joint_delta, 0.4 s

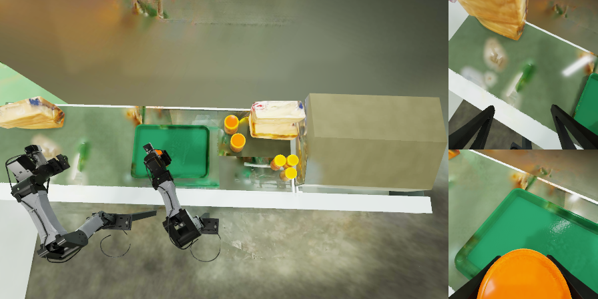R joints 33 88 52 -8 1 -1, 345 2 103, 59 38 -71, 55 -83 1, 71. L joints 35 73 77 -60 4 4, 265 408 240, 49 28 -83, 50 -87 0, 92. Camera 138 -340 1262, 22 0 -98, 5 -100 1

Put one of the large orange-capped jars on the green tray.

R500511498511494498474 L500500500500500500499
